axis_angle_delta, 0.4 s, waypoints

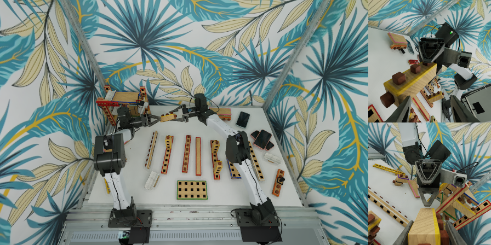R 481 120 210, -18 98 -7, 80 19 56, 42. L 458 194 210, 22 -97 -2, -52 -13 84, 53. Camera -114 65 896, 62 -2 -78, -1 -100 2

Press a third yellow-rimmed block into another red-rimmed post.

right position: -0.1 0.0 0.0; rotation: 0.10 0.19 0.98 0.1; gripper: 0.0
left position: 0.3 0.0 -0.7; rotation: -0.75 -0.52 -0.41 3.6; gripper: 5.4
